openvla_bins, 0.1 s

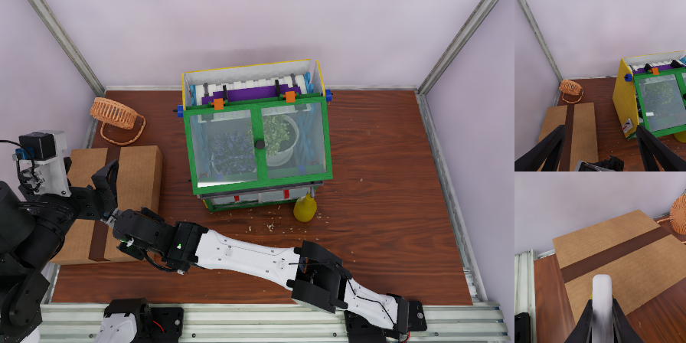R -316 133 731, -76 -5 65, 39 -83 40, 19. L -282 -10 516, 7 -67 74, 100 7 -4, 79. Camera 875, -1 -42 -91

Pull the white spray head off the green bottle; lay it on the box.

125 128 129 128 127 129 0 128 128 128 128 128 128 221
